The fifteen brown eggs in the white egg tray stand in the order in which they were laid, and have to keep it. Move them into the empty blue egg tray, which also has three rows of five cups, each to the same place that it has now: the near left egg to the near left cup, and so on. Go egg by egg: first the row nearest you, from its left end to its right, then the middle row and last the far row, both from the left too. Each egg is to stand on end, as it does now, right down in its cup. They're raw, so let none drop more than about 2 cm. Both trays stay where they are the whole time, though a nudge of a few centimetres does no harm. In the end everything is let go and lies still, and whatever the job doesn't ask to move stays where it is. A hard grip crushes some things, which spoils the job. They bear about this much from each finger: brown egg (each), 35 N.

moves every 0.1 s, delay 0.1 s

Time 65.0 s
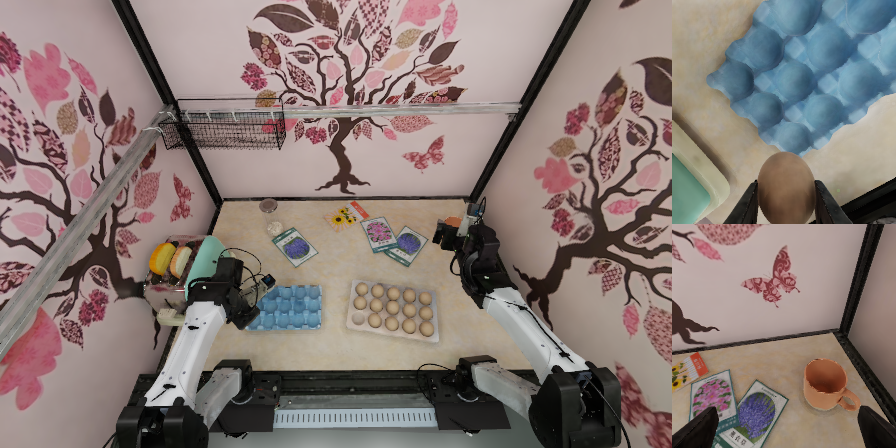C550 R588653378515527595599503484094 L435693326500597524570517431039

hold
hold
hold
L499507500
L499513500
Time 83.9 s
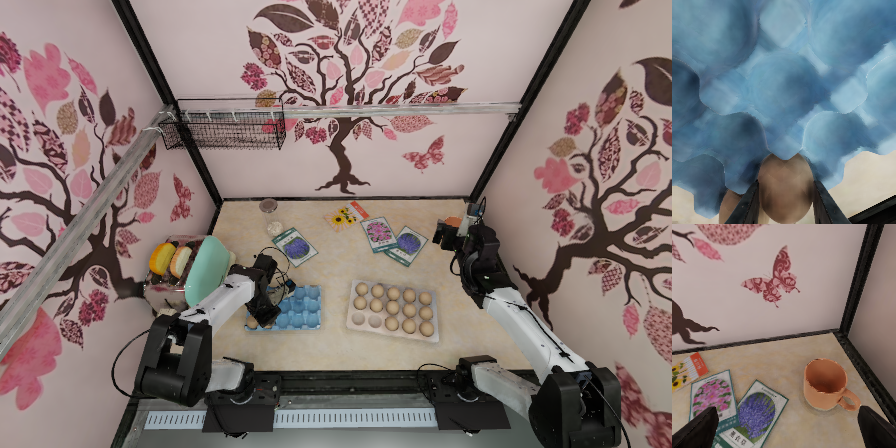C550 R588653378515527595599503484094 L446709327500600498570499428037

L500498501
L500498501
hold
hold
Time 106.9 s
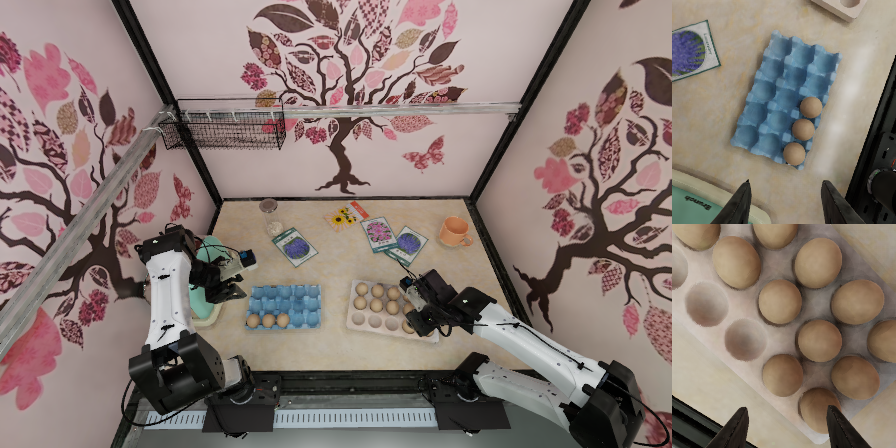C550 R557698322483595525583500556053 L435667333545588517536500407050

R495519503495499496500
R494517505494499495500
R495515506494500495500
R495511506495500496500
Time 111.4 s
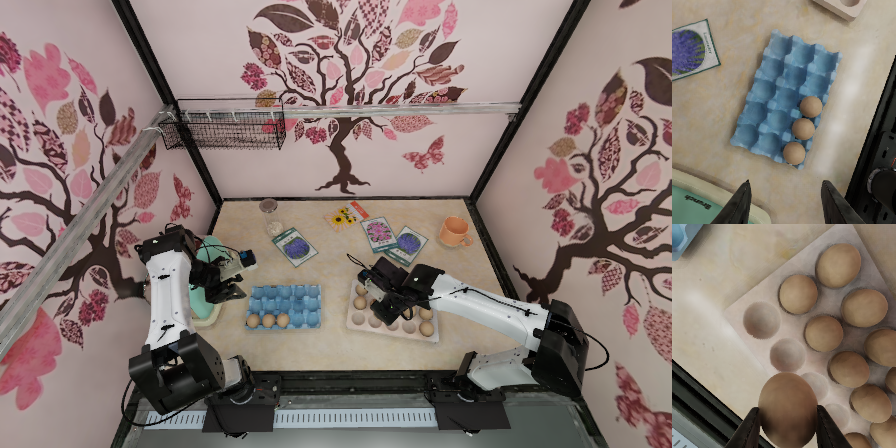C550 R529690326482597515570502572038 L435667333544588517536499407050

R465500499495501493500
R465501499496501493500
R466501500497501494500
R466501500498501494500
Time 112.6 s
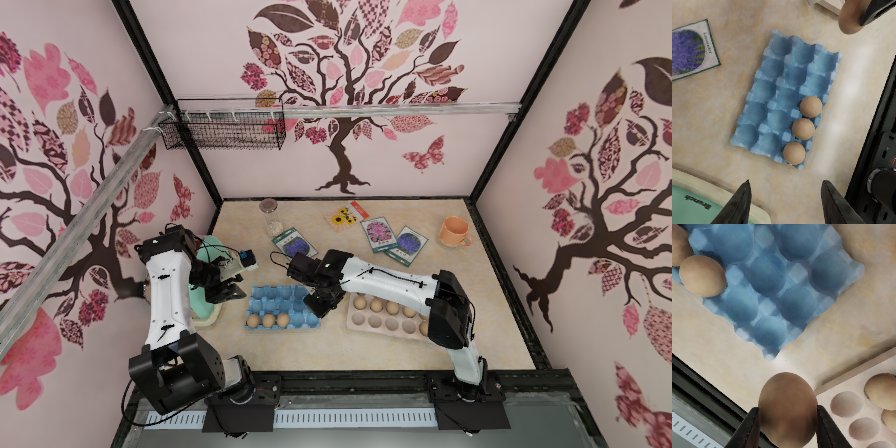C550 R487689328488599508570503571038 L435667333544588517536499407050

R481505500501503497500
R483506499502501498500
R487506499502500499500
R482505501
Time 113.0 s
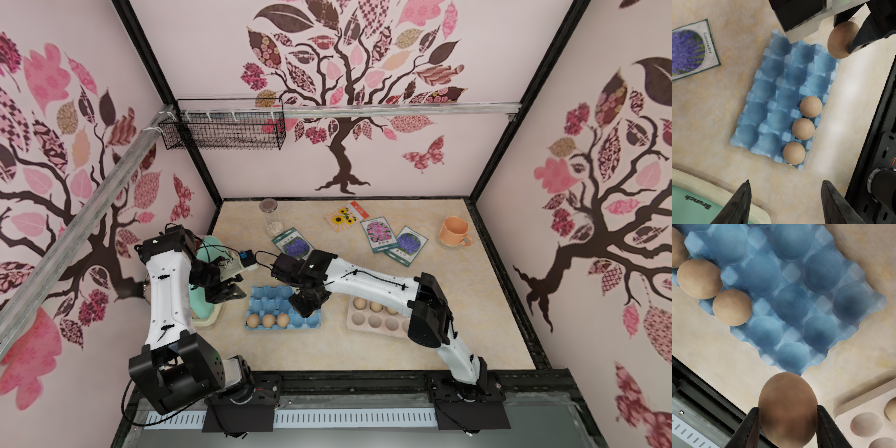C550 R478689329486599508571504570038 L435667333544588517536499407050

R486506501502499500500
R489509500
R494512499502500497500
R492513499
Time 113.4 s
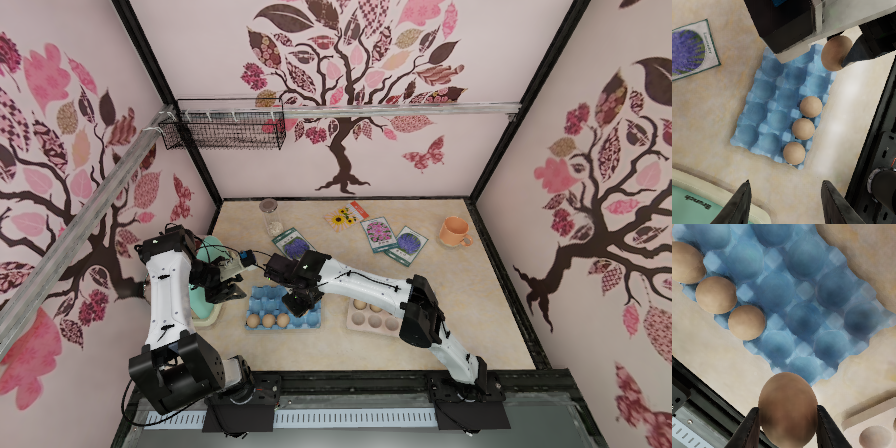C550 R473690329483598509570505571038 L435667333544588517536499407050

R493514499501500497500
R494513500
R495511501501500498500
R495511500
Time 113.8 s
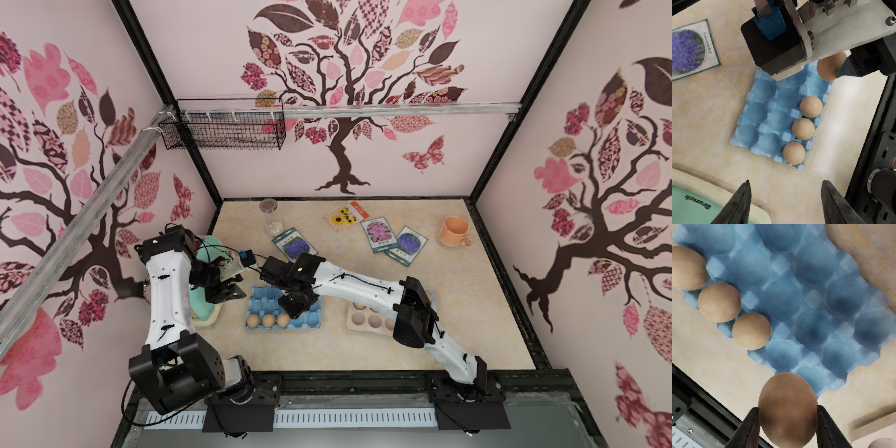C550 R470692329484598509570505571038 L435667333544588517536499407050

R496509499
R497508499
R498507499
R499506499
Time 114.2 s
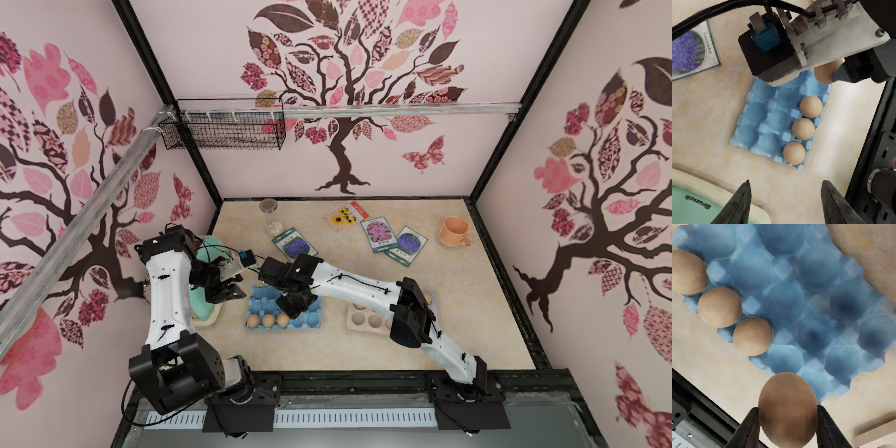C550 R469693330484598509570505571038 L435667333544588517536499407050

R499506499
R500506499
R501506499
R501504500
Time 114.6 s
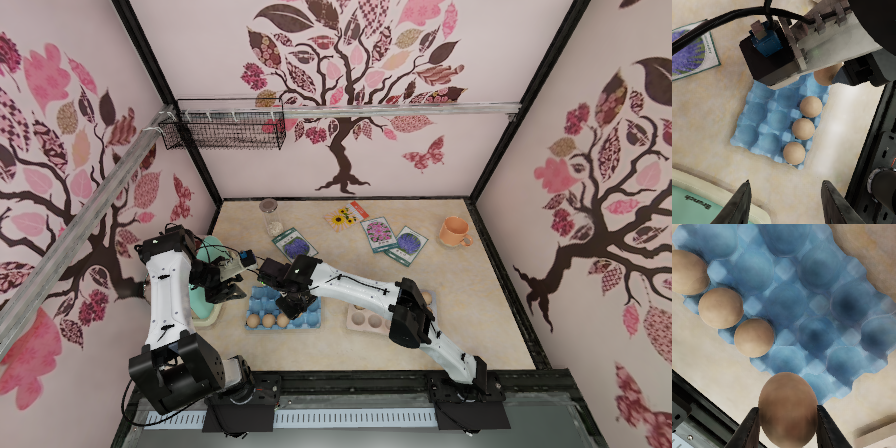C550 R469694329484598510570504571038 L435667333544588517536499407050

R501502501
R501501501
hold
hold
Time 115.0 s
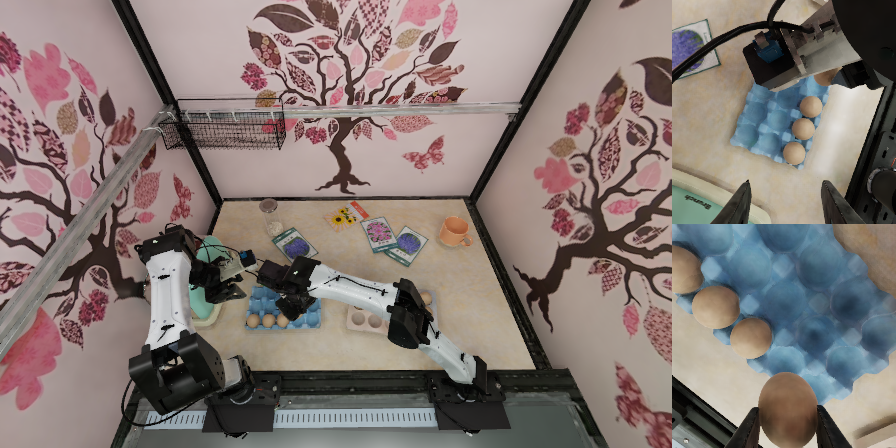C550 R469695329485598510570503571038 L435667333544588517536499407050

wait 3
R499508498500499499500
R498517496499498497500
R498525497499498496500
R498529497498499495500
R498525499499499496500
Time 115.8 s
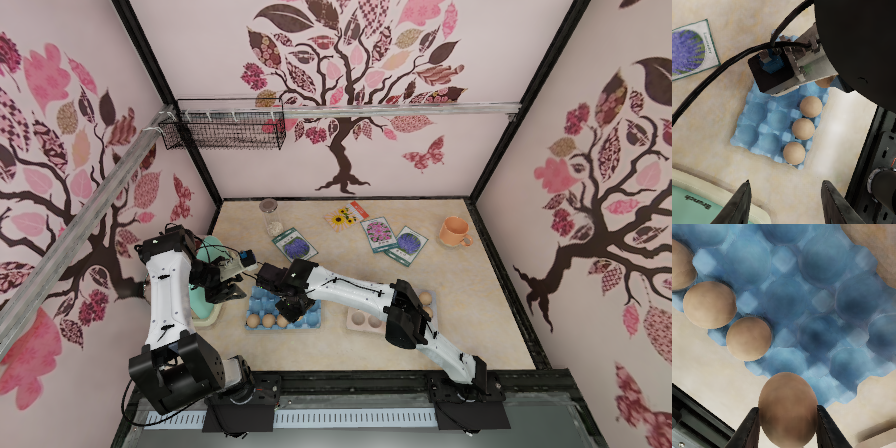C550 R469699329488599509570502572038 L435667333544588517536499407050

R498518500499499497500
R497512500
R496509501500499499500
R498509500
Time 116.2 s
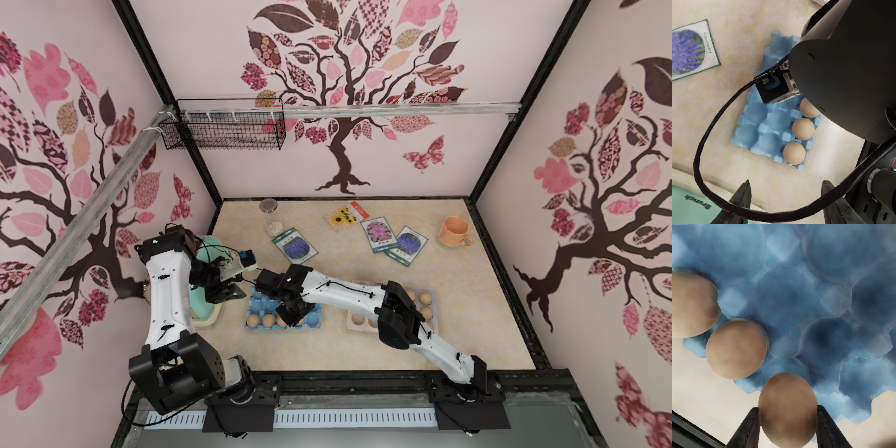C550 R469705328492599508570500572038 L435667333544588517536499407050

R498511500
R500512499499499498500
R500511499
R501511499
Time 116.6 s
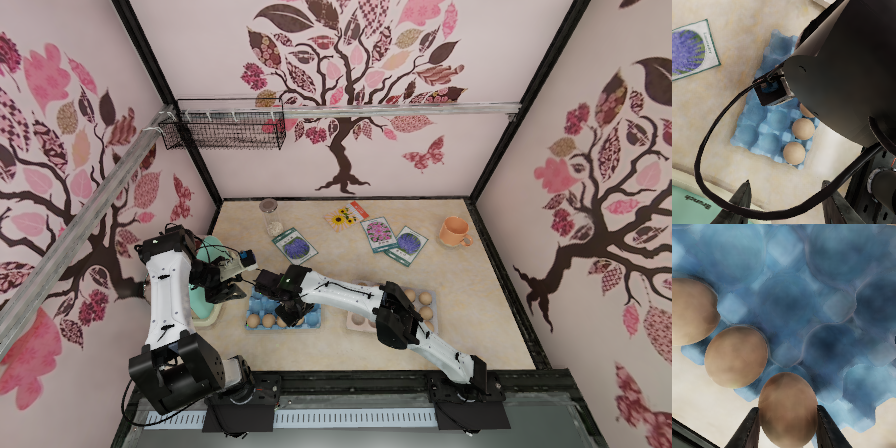C550 R468707329493599508570500572038 L435667333544588517536499407050

R501507499
R500503499
R500503499
R501503499
R500503499
R500503499
R501503499
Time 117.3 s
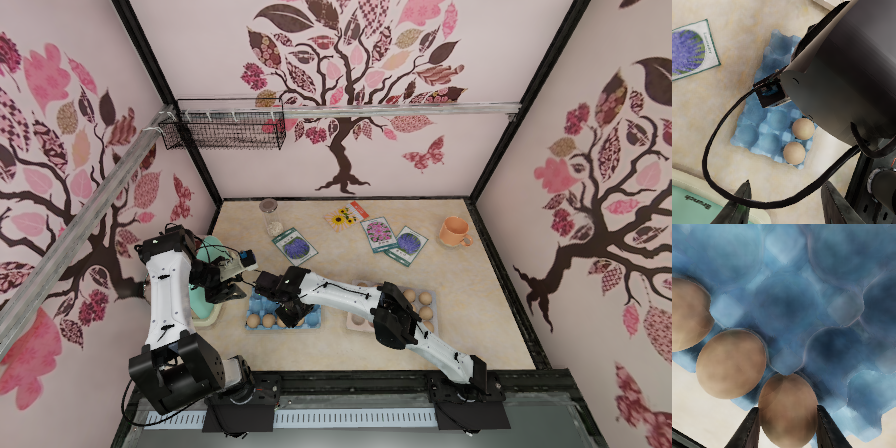C550 R468708329493600507570499572038 L435667333544588517536499407050

R501503499
R502503499
R501502499
hold
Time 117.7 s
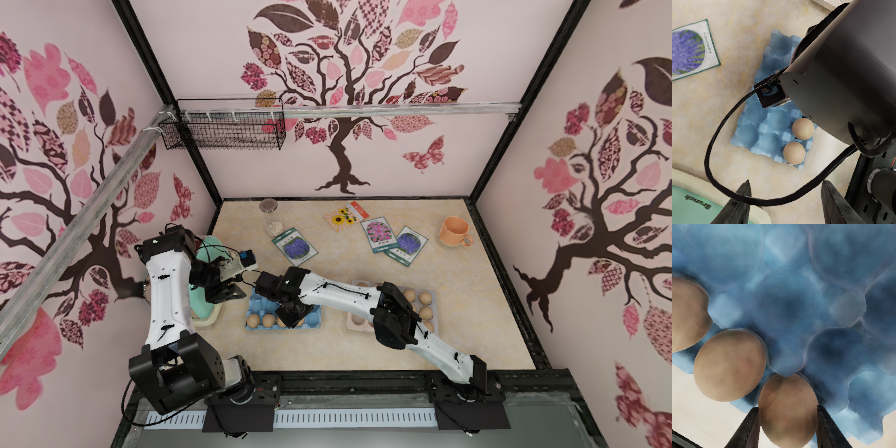C550 R468709329494600507569499572038 L435667333544588517536499407050

hold
hold
R501500499500500499514
R501499499500500499512
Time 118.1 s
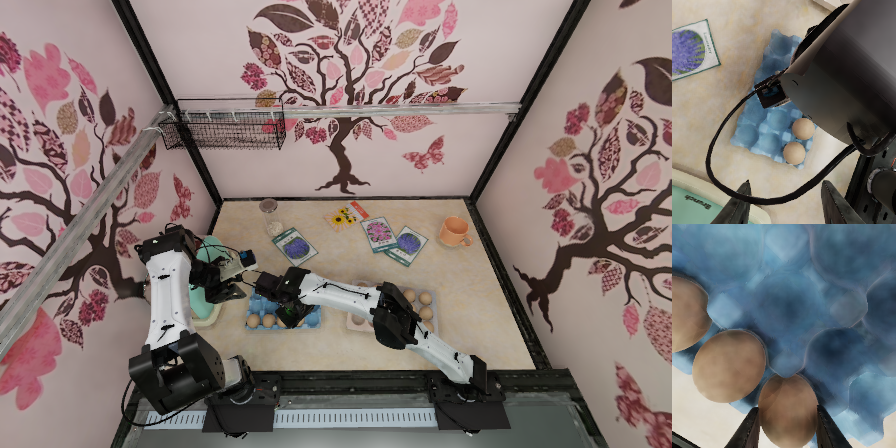C550 R468709329494600507569499572040 L435667333544588517536499407050

R500499499500500500507
hold
R499490500500501502500
R500481500501501503500
R501468500502501506500
R501454500503501508500
R511447500503501508500
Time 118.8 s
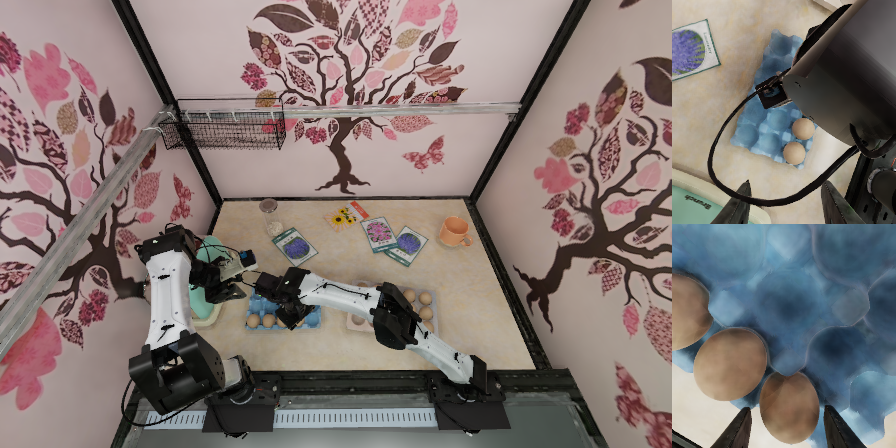C550 R468708328494600507569499572050 L435667333544588517536499407050

R521444500502501507500
R534458499501499503500
R540472500500497500500
R544484500499496498500
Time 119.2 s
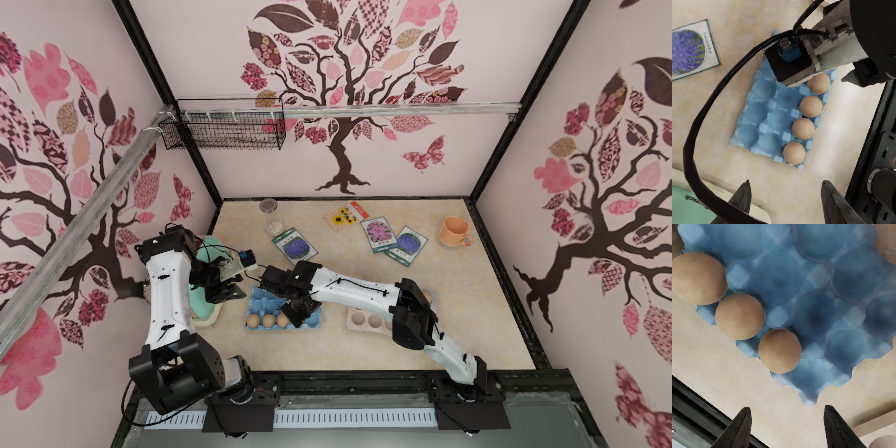C550 R475697326492599508568500573049 L435667333544588517536499407050

R542489503499496498500
R541488503500496500500
R539486502500495502500
R540486501500495503500
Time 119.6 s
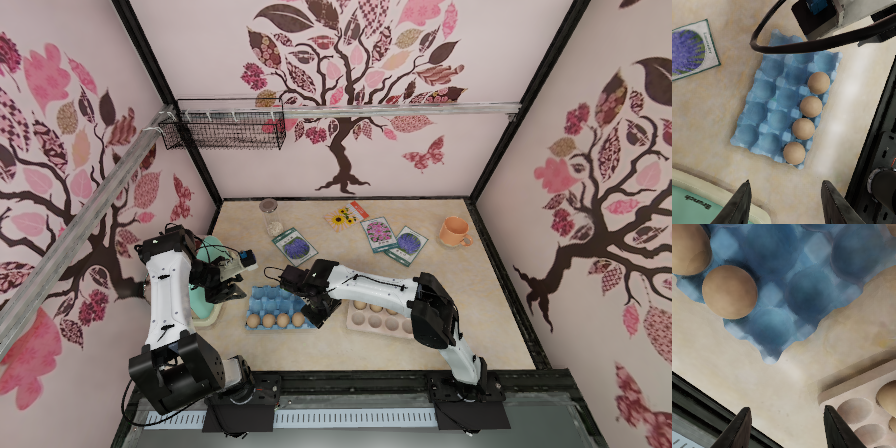C550 R490698325499600505565496576049 L435667333544588517536499407050

R539486502500495503500
R539488502500496503500
R539490501500496504500
R540491500501496504500
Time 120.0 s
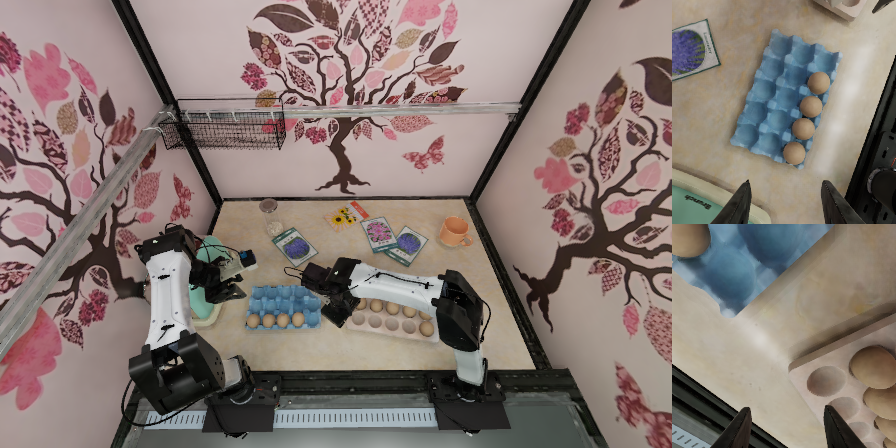C550 R504697325501600504561496579049 L435667333544588517536499407050

R541492499501497505500
R540492500501497506500
R540493500501498506500
R539494500502498506500
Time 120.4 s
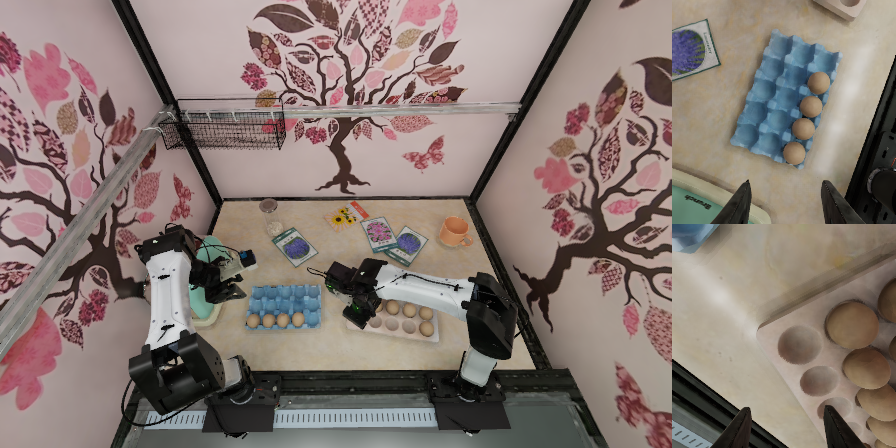C550 R519696324501600504560496580049 L435667333544588517536499407050

R539495499502499507500
R539495498503499507500
R540496498504500508500
R539496498505501509500
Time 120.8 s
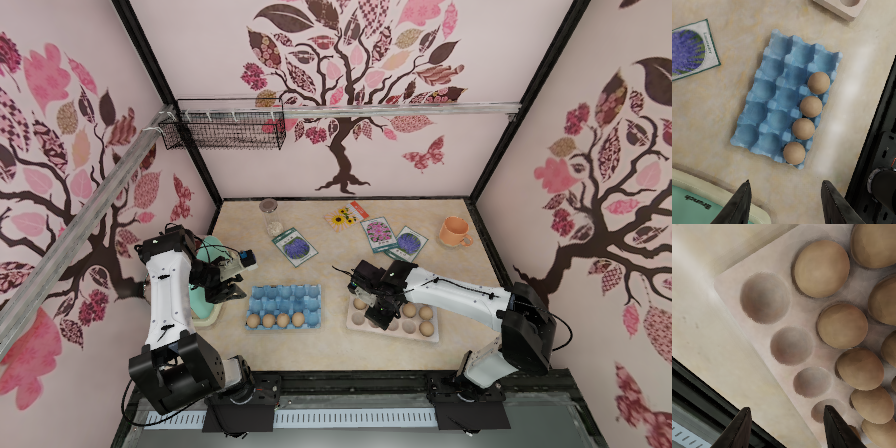C550 R533696323499600505560497580049 L435667333544588517536499407050

R539497498506502510500
R538498498508503510500
R538499498510504511500
R538499497511507511500
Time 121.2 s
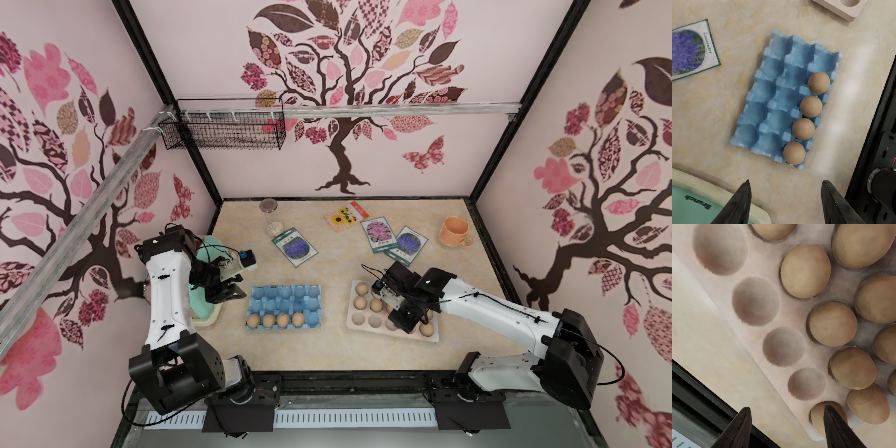C550 R548696322493599511564496577049 L435667333544588517536499407050

R535499498511510511500
R523499500508508508500
R518501500507508507500
R516503499506508506500
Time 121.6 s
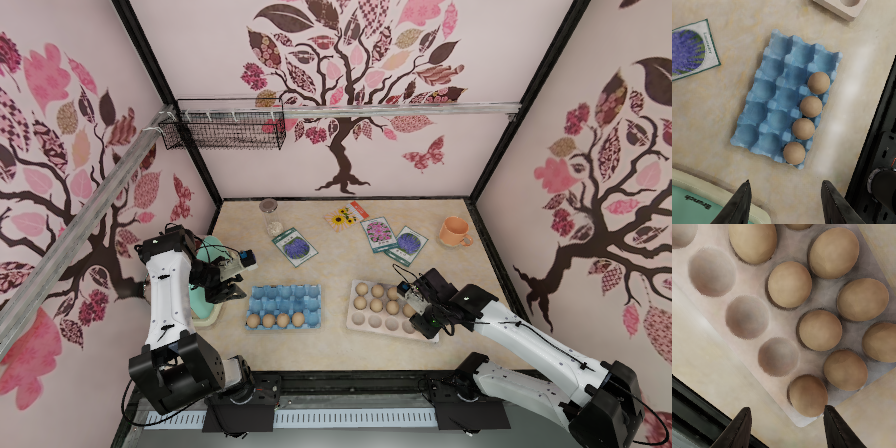C550 R560696321487596523572493570049 L435667333544588517536499407050

R518504498506510506500
R515501499506509506500
R511504500502507504500
R507508500499505502500
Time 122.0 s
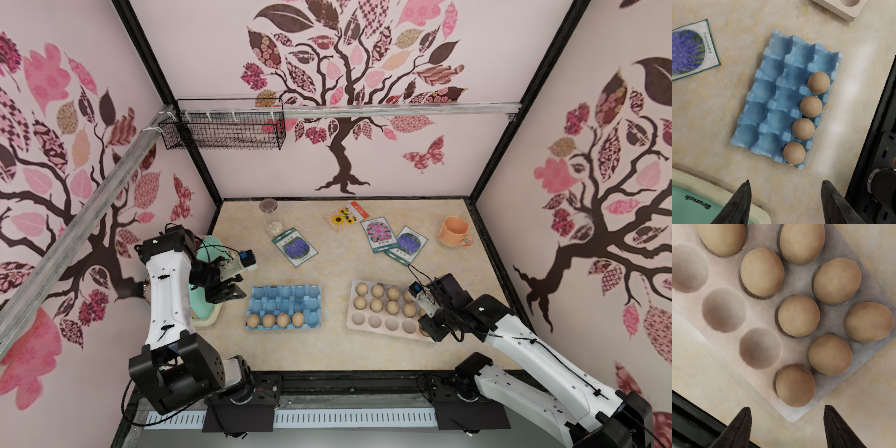C550 R565696320486594530578492562049 L435667333544588517536499407050

R505510499497503500500
R503510499496503500500
R503510499496503500500
R504509500496504500500
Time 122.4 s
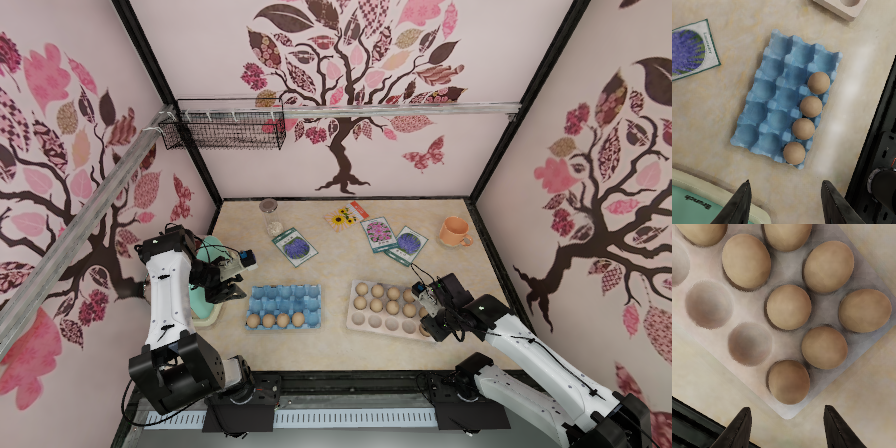C550 R568698320489596527580493559049 L435667333544588517536499407050

R502507500498503501500
R501504500
R499502500
R499502500501501503500
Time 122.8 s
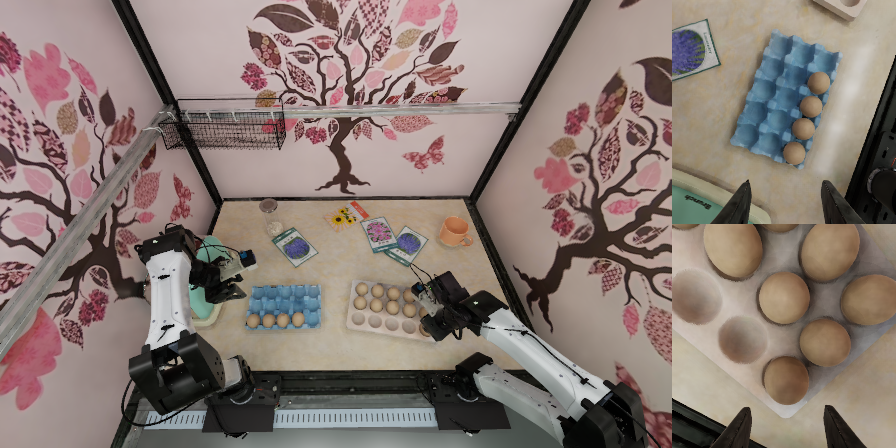C550 R569700320492597522581494558049 L435667333544588517536499407050

R499501501501501503500
R499501501501501503500
hold
R498500500
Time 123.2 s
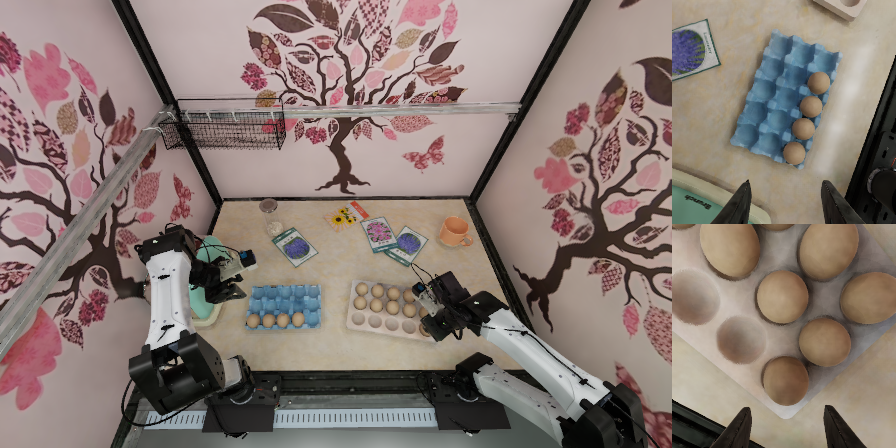C550 R569701320491597522582495557049 L435667333544588517536499407050

hold
hold
hold
hold
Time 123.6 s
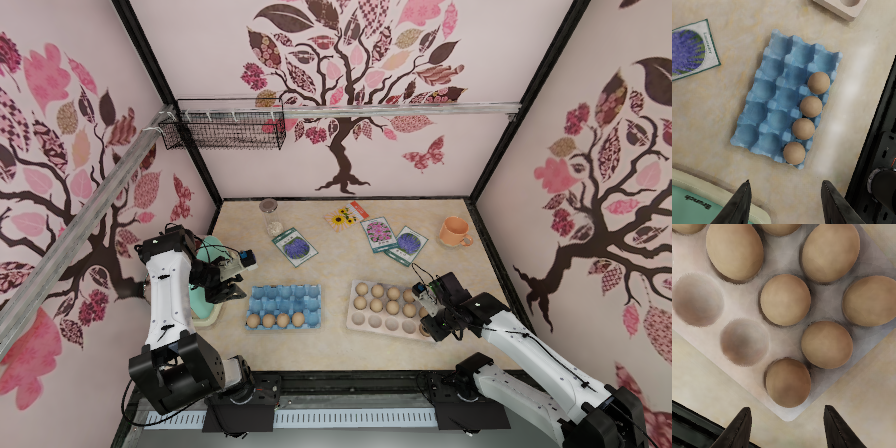C550 R568701320489597523582496557049 L435667333544588517536499407050

hold
R501505501495500497500
R501510501491501495500
R500513502487501493500
R499511504488501493500
R498504508493501496500
R497500508496500497500
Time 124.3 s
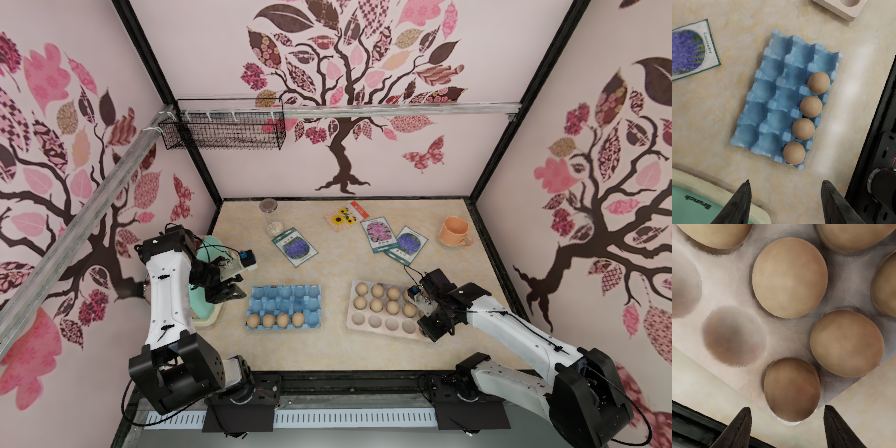C550 R569707319497600507582499557049 L435667333544588517536499407050

R498500507496500497500
R498502506494501496500
R499503505493501496500
R499502505495501497500
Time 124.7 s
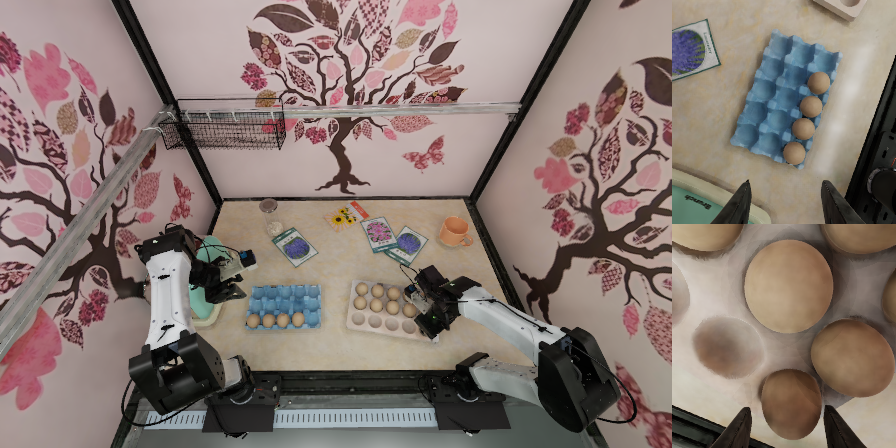C550 R569709320500600501582500557049 L435667333544588517536499407050

R499500505497500498500
R499498504
R499496504
R499496504
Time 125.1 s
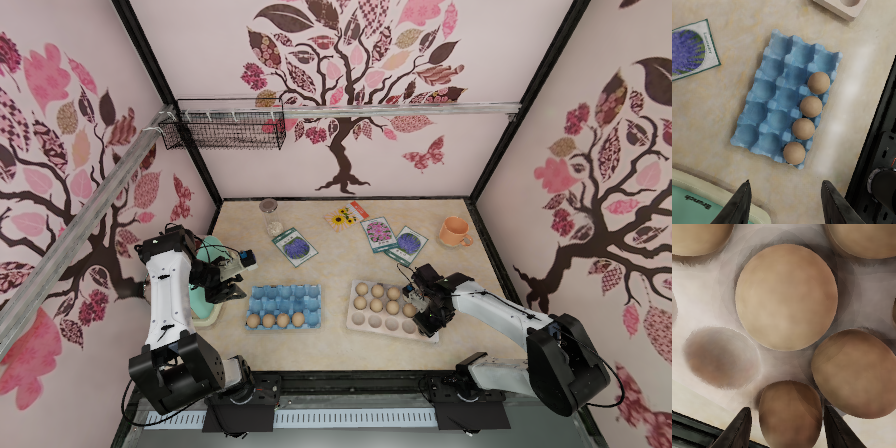C550 R569711320501600497582500557049 L435667333544588517536499407050

R499496503
R500496503
R500496502
R501498500
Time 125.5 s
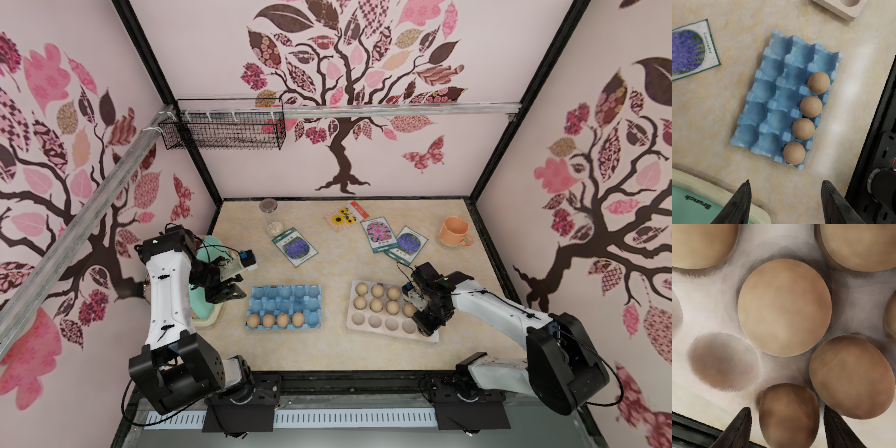C550 R568710322501600498582500557049 L435667333544588517536499407050

R502499498
R502500497
R502500498
hold
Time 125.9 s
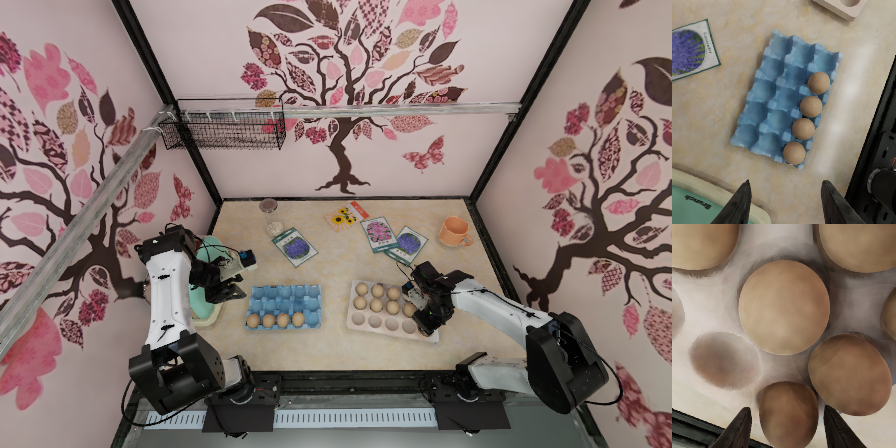C550 R568709321501600497582500557049 L435667333544588517536499407050

hold
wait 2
R500500500500501499495
R501501499500501499495
R501500499500501500492
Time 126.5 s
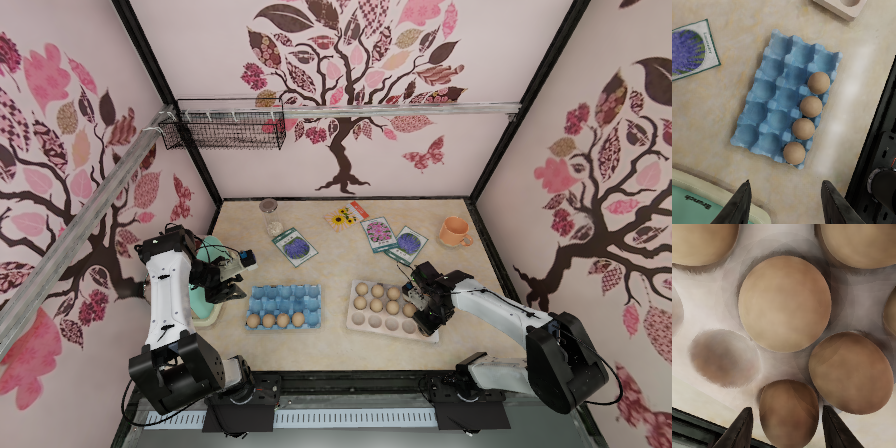C550 R568709321502600497582501557046 L435667333544588517536499407050

R501500500500501500492
R500500500501500500492
R500500499501500500494
R500500499501500500495
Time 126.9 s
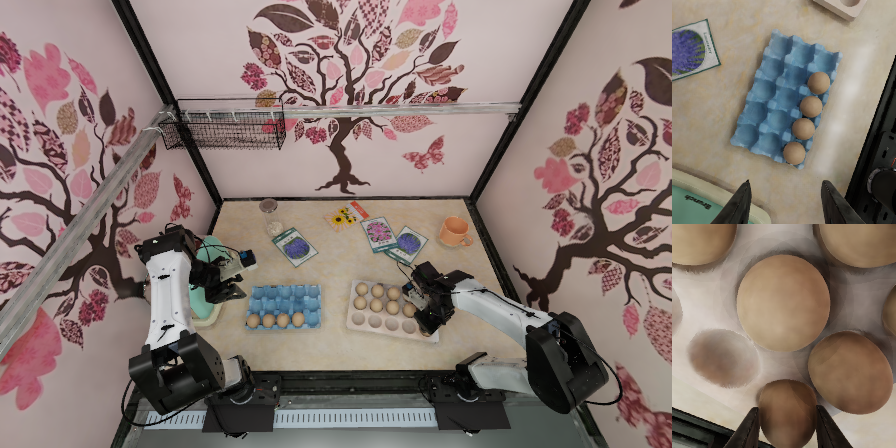C550 R568710321502600497582501557038 L435667333544588517536499407050

R500500499501501500495
R501494499506501502500
R501489499510500505506
R502483498516500508500
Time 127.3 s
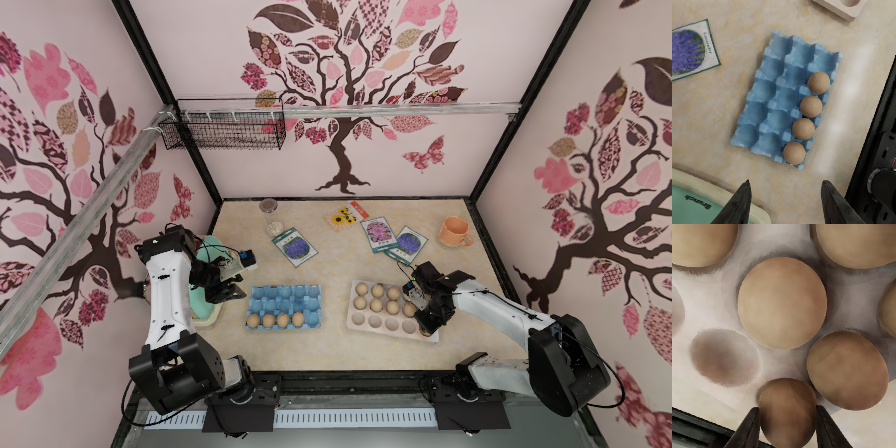C550 R568708321500600500582500557038 L435667333544588517536499407050

R501482497518500509500
R501483496514500507500
R501484497509500505500
R495479499504497502500
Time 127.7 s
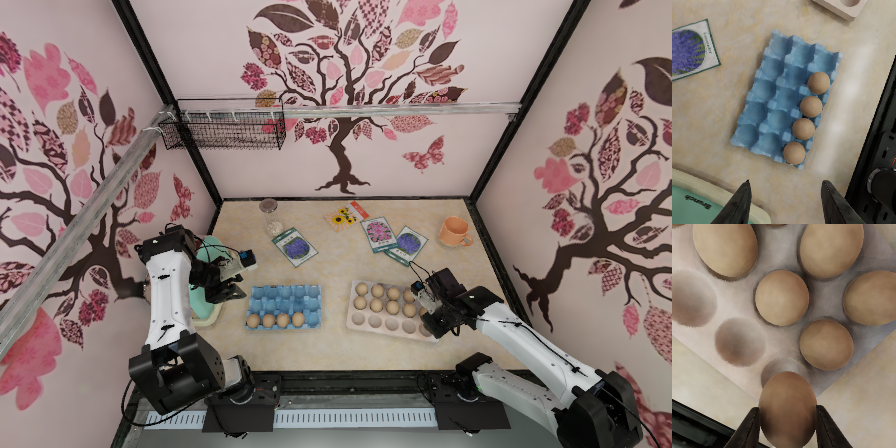C550 R569701320491598519583496556038 L435667333544588517536499407050

R490472500501494501500
R477469504501490501500
R467473505501486501500
R461486503499487501500
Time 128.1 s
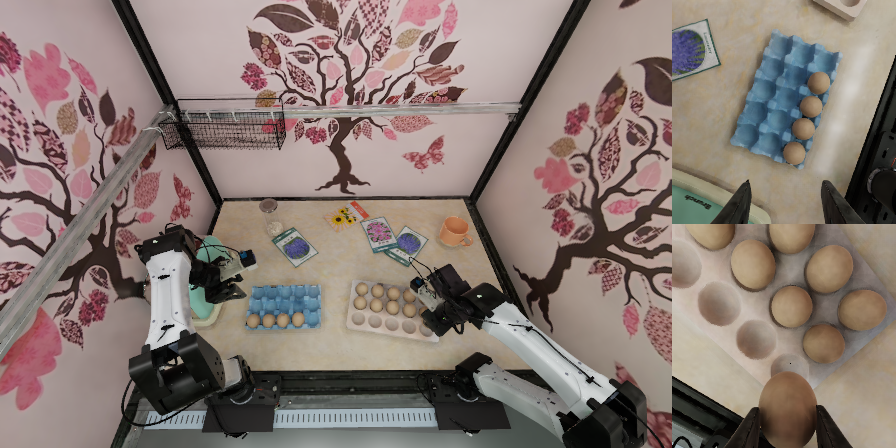C550 R565693321488597521578496562038 L435667333544588517536499407050

R460494503498490501500
R458496506498493501500
R455495509498495501500
R451493512498497501500
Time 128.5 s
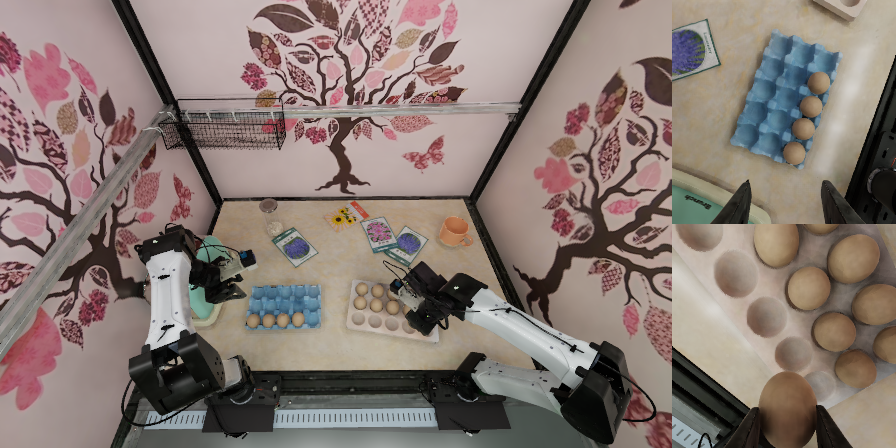C550 R553692320489599513568498573038 L435667333544588517536499407050

R451494512496498499500
R452496511496500498500
R453496509496501497500
R455497505496501497500
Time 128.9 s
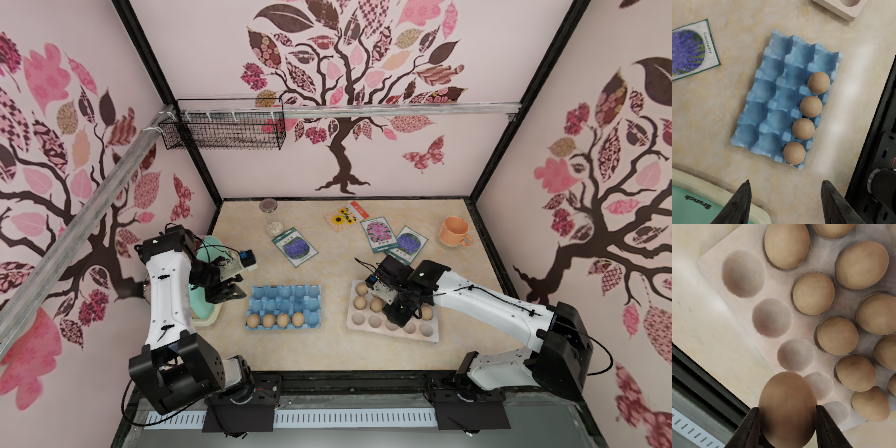C550 R536691324492599507565500576038 L435667333544588517536499407050

R456498504496502497500
R458499503497503497500
R459500502497503497500
R459500502497504497500
